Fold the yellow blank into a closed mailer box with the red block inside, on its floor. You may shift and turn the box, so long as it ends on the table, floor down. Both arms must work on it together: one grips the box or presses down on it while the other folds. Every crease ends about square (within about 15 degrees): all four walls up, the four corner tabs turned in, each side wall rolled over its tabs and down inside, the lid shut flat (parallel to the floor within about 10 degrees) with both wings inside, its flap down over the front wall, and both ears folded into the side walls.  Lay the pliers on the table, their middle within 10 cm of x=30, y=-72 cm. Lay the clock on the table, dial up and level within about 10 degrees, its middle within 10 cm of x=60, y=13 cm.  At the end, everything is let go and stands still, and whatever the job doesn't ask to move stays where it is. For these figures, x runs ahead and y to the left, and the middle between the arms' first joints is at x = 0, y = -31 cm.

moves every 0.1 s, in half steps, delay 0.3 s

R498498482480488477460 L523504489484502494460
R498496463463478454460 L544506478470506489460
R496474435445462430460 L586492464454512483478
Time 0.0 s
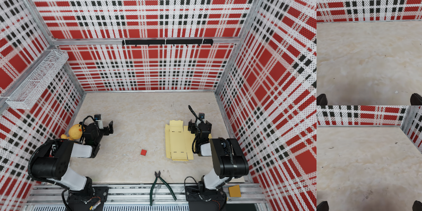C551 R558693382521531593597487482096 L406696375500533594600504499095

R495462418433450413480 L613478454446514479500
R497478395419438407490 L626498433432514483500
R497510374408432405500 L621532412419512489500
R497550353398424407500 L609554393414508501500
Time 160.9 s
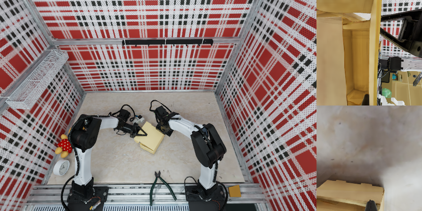C551 R502706369498596527587515453000 L475700354594522474520403489002

R507516480484500494500
R506516481487500497500
R505516483487498497500
R505514483489498498500
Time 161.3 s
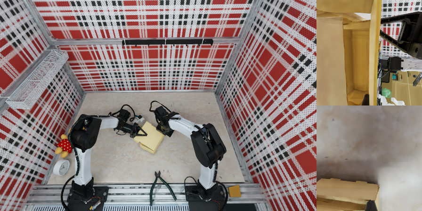C551 R503706368499597525587513453000 L475700354594522474520403489002

R505514483489498498500
R505514483489498498500
R501504484490496499500
R495494488493494502500
R495480482465486515500
R494468476439478529500
R489470509416476549500
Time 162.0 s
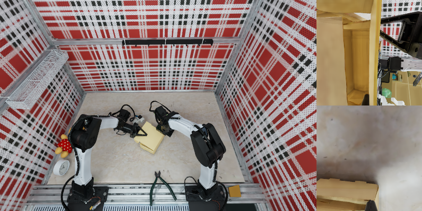C551 R503706368500597524587512452000 L475700354594522474520403489002

R490474547409480563500
R475508561435486555500
R462536549461488541500
R461534505480490525500
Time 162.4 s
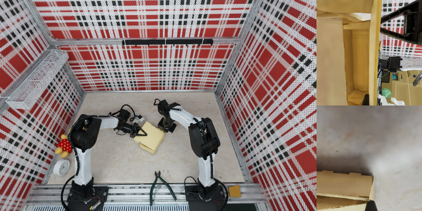C551 R504707372487598489588507454000 L475700354594522474520403489002

R453520498494490519500
R468500503505494515500
R478494510506496514500
R482492514508498512500
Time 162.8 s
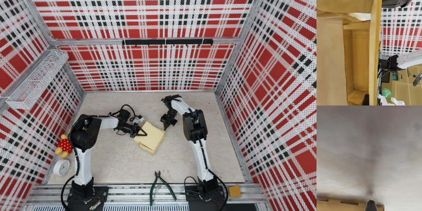C551 R502717375476592468588507454000 L475700354594522474520403489002

R481488521511498512500
R483488522511498512500
R483488522511498512500
R484488521510498509500
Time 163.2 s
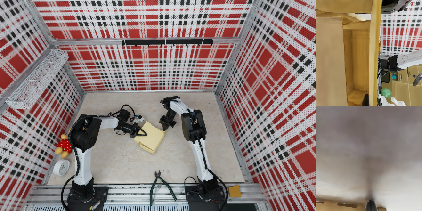C551 R501718374476591466589506454000 L475700354594522474520403489002

R487488518509500508500
R491488516507500507500
R495490512506500502500
R498492506
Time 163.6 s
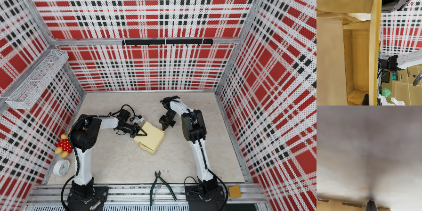C551 R500718375473591468589511455000 L475700354594522474520403489002

R500494503
R501496499
R501496499
R501496499
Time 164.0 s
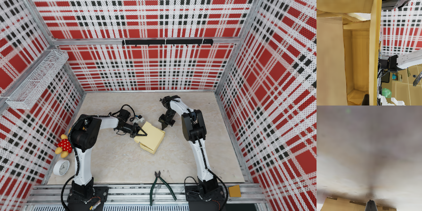C551 R499717377472591470589513456000 L475700354594522474520403489002

R501496499
R501496499
R501496499
R501496499
R501496499
R501496499
R501496499
R503496500
R503496500
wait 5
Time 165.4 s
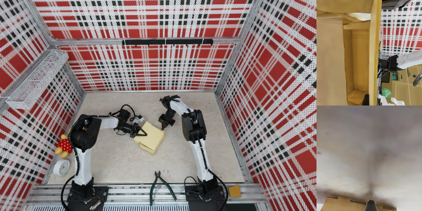C551 R499716377472591471589513456000 L475700354594522474520403489002

R496492496501502501500
R490484494506502502500
R486488485
R482498484503500503500
R485514487499500501500
R489528488
R494526492
R493520496
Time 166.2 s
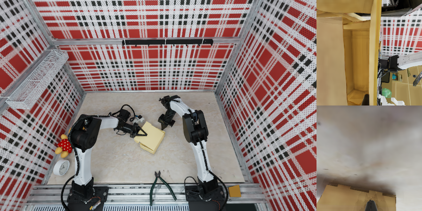C551 R497713374472592472589514456000 L475700354594522474520403489002

R490510502
R492508503
R492508503
R493508502
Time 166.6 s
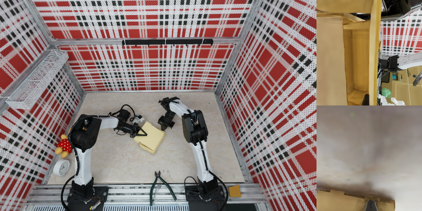C551 R498716372472591471588512455000 L475700354594522474520403489002

R493508502
R494506500
R496504499
R497504497
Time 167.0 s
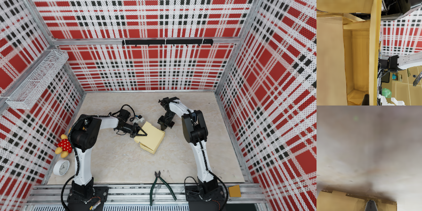C551 R497716373472592471588513455000 L475700354594522474520403489002

R499504499
hold
hold
R501494501505464518500
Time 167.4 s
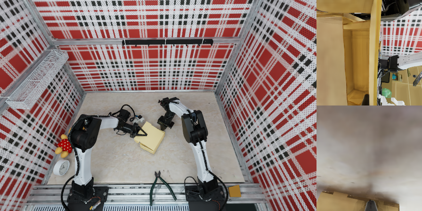C551 R497716373471591472588514455000 L475700354594522474520403489002

R502486504513430533500
R505488510526398552500
R510502506533380562500
R517520496538382560500
R515528489540390557500
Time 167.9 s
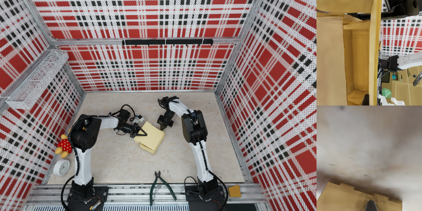C551 R493712374466590472594528479000 L475700354594522474520403489002

R505518486531420541500
R499510483520448526500
R499516480506472514500
R497520476498486506500
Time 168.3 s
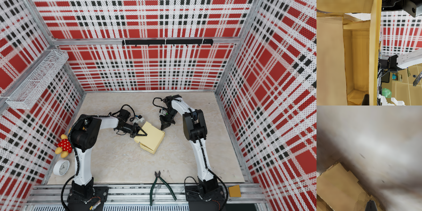C551 R494711371459586469580550533000 L475700354594522474520403489002

R499516483497494503500
R498508493
R497504497
hold
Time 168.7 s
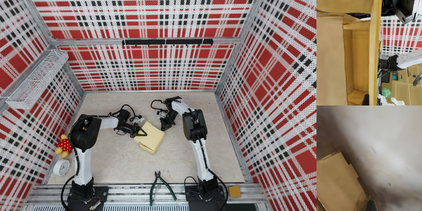C551 R494714368459585466575553541000 L475700354594522474520403489002

hold
hold
hold
hold
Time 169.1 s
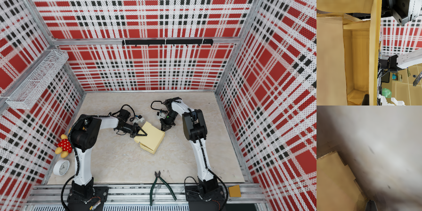C551 R494714368458585466574553541000 L475700354594522474520403489002

hold
hold
R498498496
R497498492
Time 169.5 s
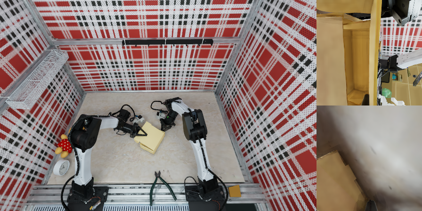C551 R494714368458584466573553542000 L475700354594522474520403489002

R497498492
R495494493
R497492495
R497490495
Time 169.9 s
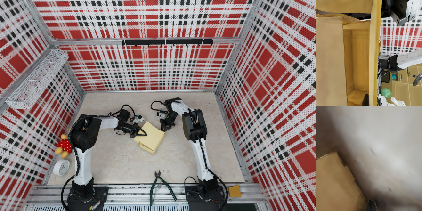C551 R494715367458584466573554542000 L475700354594522474520403489002

R497492495
R497492495
R497492495
R497492495
R497492495
R498492496
R500494497
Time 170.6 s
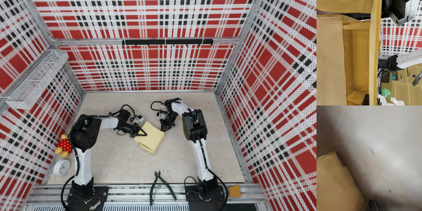C551 R494715367458584466573554542000 L475700354594522474520403490002

R501496499
hold
hold
hold
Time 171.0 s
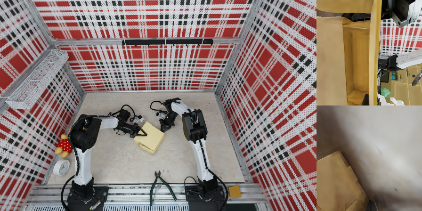C551 R493714367458584467573553543000 L475700354594522474520403490002

hold
R506488508
R511478518500504500500
R519458527501520490500
R525448533502538480500
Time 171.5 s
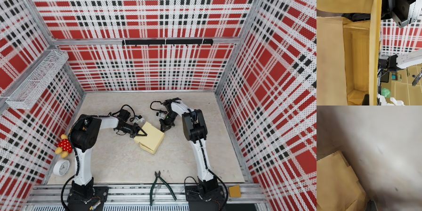C551 R493713367458584466573554542000 L475700354594522474520403489002

R530442527504566466500
R536438529510588453500
R534452516510596450500
R527472518510598450500
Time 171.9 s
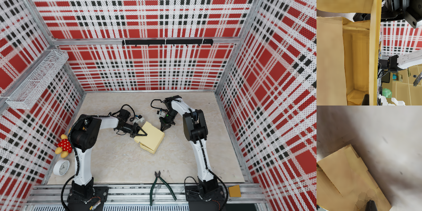C551 R494707368459585468581550530000 L475700354594522475520403489002

R512498516510586458500
R507514517511576464500
R502522513514570469500
R498522511520568472500
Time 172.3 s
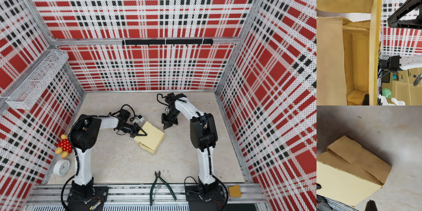C551 R499698366469594483595530491000 L475700354594522475520403489002

R496528504518554476500
R493532502517542478500
R500528518516528485500
R503520532516520488500
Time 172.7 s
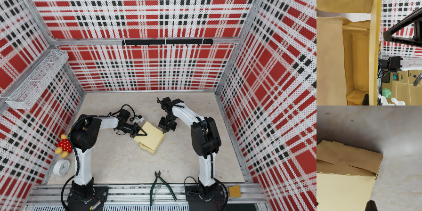C551 R499701360479597488592516464000 L475700354594522475520403489002

R505510542518512495500
R505508542518508495500
R507508541517506496500
R506508538517504496500
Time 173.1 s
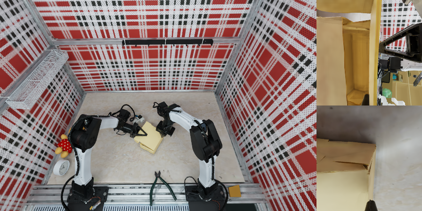C551 R498704358483598489589510456000 L475700354594522475520403489002

R503506532514504496500
R503506524511502497500
R502504515507502498500
R502504507
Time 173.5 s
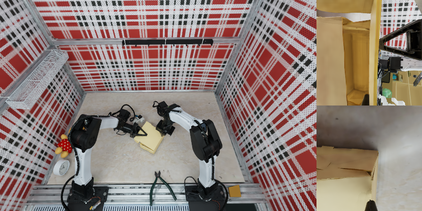C551 R499704361484599495588512455000 L475700354594522475520403489002

R501504501
hold
hold
hold
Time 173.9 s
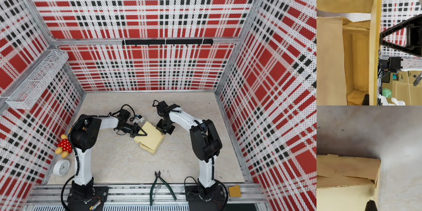C551 R499705363485599497588512455000 L475700354594522475520403489002

R507502507507500495500
R514502518515502492500
R514506518514502494500
R511504515508500497500
R505500512506500500500
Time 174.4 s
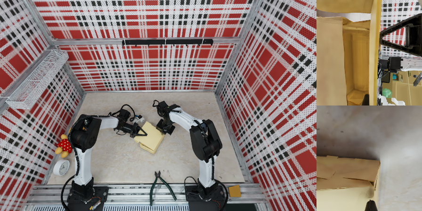C551 R500706363488599499588510454000 L475700354594522475520403489002

R503500511
R502502507
R501504501
R500504500
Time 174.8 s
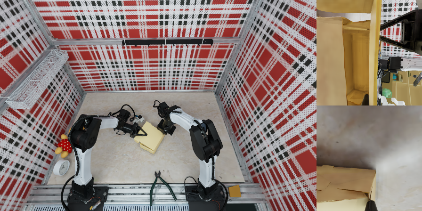C551 R501707365489599502588511454000 L475700354594522475520403489002

hold
hold
hold
R497500503
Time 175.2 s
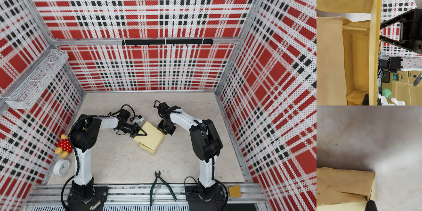C551 R502707365489599502588511454000 L475700354594522475520403489002

R497502503
R497504503
R497504503
R499504504
R500504506
R500502508
R502502510
R503502511
R502504513
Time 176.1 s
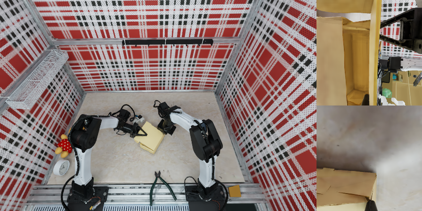C551 R502707365489599503588511454000 L475700354594522475520403489002

R501504511
R499504510
R498504509
R498504509
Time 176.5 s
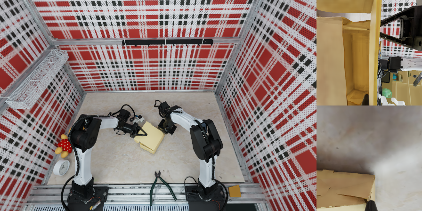C551 R503707366489599503588511454000 L475700354594522475520403489002

R498504506
R499504501
hold
R499504499
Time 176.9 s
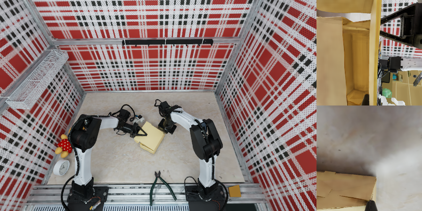C551 R502707367488599503588512454000 L475700354594522475520403489002

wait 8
R500502503
R500502506
R503502508
R505502510
R505502510
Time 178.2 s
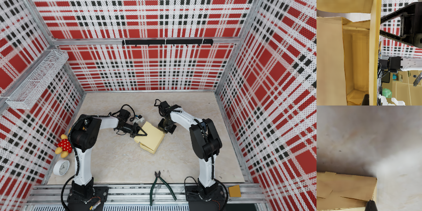C551 R502707367489599502588511455000 L475700354594522475520403489002

R505502510
R505502510
R505502510
R505502510
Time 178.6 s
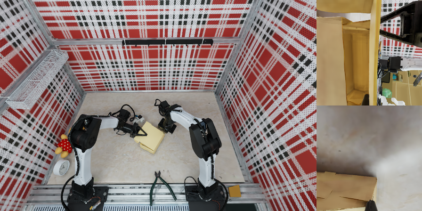C551 R502707367488599501588511455000 L475700354594522475520403489002

R505502510
R503502508
R503502508
R500502506 L499500501
R497502503 L497498503503500500498
R493502505 L495498506
R489500509 L492498506
R488502508 L491500508
R489504506 L489502506
R493502505 L492502506
R495500503 L493504505
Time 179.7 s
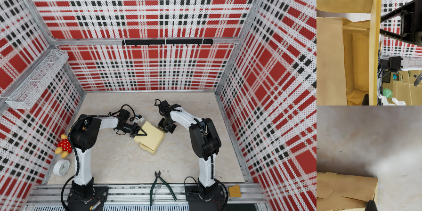C551 R502707368488599501588511455000 L474700355594523475521403488002

R497486503504502498500 L495504506
R500468497504502501500 L498504506
R498462490504504501500 L498504506
R498458485506504502500 L499504507
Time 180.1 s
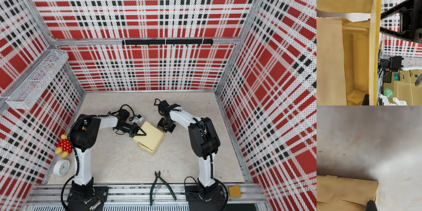C551 R501708369488599502588511455000 L473700355594524475521403487002

R496460472507504504500 L499504507
R495462458509502505500 L498504506
R493480456506500502500 L497502503
R491498465503500500500 L499502501
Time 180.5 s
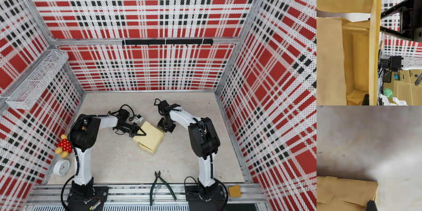C551 R502708368488599502588511454000 L473700355594523475521403487002

R490504481
R494506486500502500500
R497498489
R498494490
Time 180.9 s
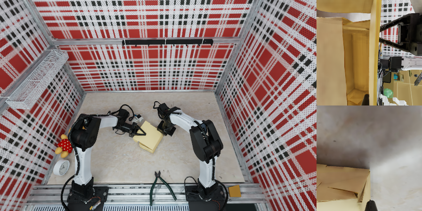C551 R501709363489599502588511454000 L473700355594523475520403487002

R499494489
R499496486
R499494486
R499496486
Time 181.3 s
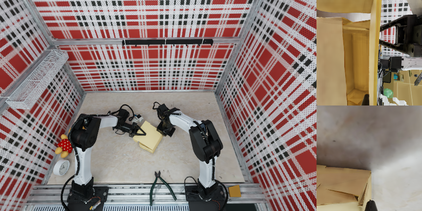C551 R501709363488599503588512454000 L473700355594523475520403487002

R499494489
R501494490
R500492494
R500490497
R500488500
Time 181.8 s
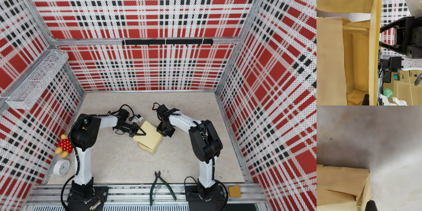C551 R500710362489599502588511454000 L473700355594523475520403487002

R500490500
R500490500
R500494500
hold
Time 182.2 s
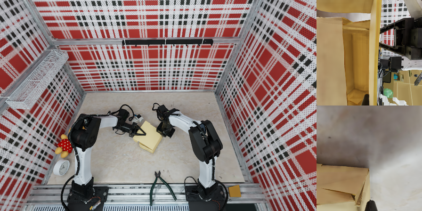C551 R500709362489599502588511453000 L473700355594523475520403487002

hold
hold
R496498504
R491496510503500500500
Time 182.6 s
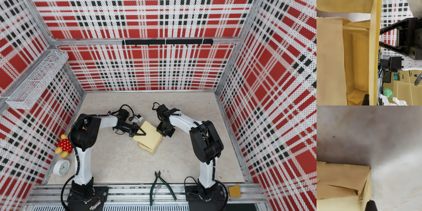C551 R500709362488599503588512454000 L473700355594523475520403487002

R489496512
R490498515501498501500
R494498519
R498500520
R501504520
R502508518
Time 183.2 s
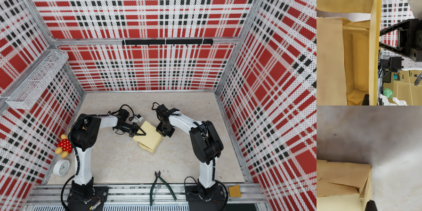C551 R499708362488599504588512454000 L473700355594523475520403487002

R505512518
R507516519
R505516515
R502516513
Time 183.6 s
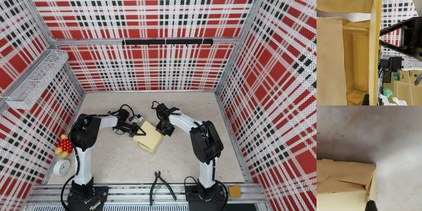C551 R499706364488599505588513454000 L473700355594523475520403487002

R499514513
R499514513
R499514513
R499512510
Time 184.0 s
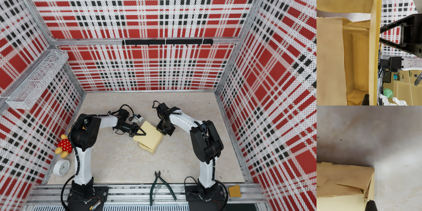C551 R500707364488599504588513454000 L473700355594523475520403487002

R499506504
R497500503
R496498502
hold
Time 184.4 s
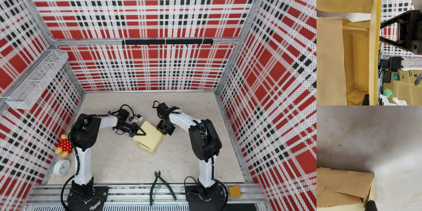C551 R500709365489599503588511455000 L473700355594523475520403487002

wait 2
R500490494500502500500
R501478487501502501500
R494476486
R485472487
R482478490
R477484493
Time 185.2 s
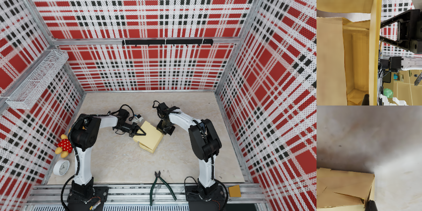C551 R500708365489599503589511455000 L473700355594523475520403487002

R484496491501502499500
R490502491
R497506492500502497500
R502510489496502496500
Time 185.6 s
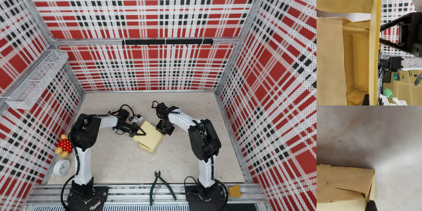C551 R499708364489599502588510454000 L473700355594523475520403487002

R502510489
R501510490
R497506495500502497500 L497500503
R494506498 L496498504
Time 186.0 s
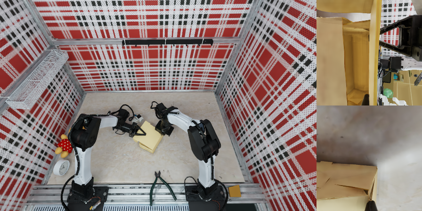C551 R498708364489599502588510455000 L473700355594523475520403487002

R493506499 L493500505
R490508499 L490500505
R489510498 L489504506
R490512496 L488504505
